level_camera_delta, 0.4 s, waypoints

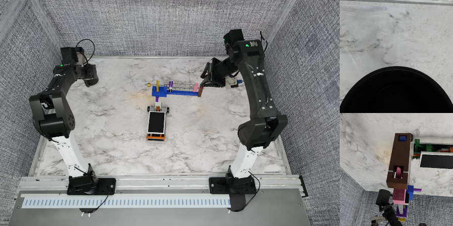R 146 643 507, -54 83 16, -12 12 -99, 35. L -407 803 679, -4 76 65, 100 -1 6, 77. Camera 923, 2 87 48, 100 -2 0

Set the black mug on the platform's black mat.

R500500500500500500499 L545456462507521500459
